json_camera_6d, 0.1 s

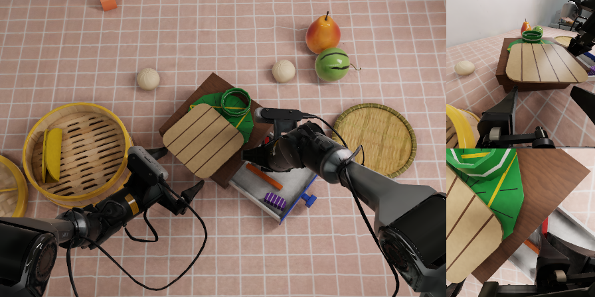R 96 27 966, -16 17 97, 99 4 15, 9. L -86 41 938, 64 -44 63, 71 64 -28, 99. Camera 941, -2 -38 -93
{"right": {"position": [0.096, 0.027, 0.966], "rotation": [0.017, -0.984, 0.176, 0.988, 0.044, 0.150], "gripper": 0.009}, "left": {"position": [-0.086, 0.041, 0.938], "rotation": [0.288, -0.628, -0.723, 0.713, 0.645, -0.276], "gripper": 0.099}}

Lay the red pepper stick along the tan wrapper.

{"right": {"position": [0.098, 0.029, 0.965], "rotation": [0.024, -0.982, 0.185, 0.987, 0.052, 0.149], "gripper": 0.004}, "left": {"position": [-0.086, 0.041, 0.938], "rotation": [0.288, -0.628, -0.723, 0.712, 0.645, -0.276], "gripper": 0.099}}
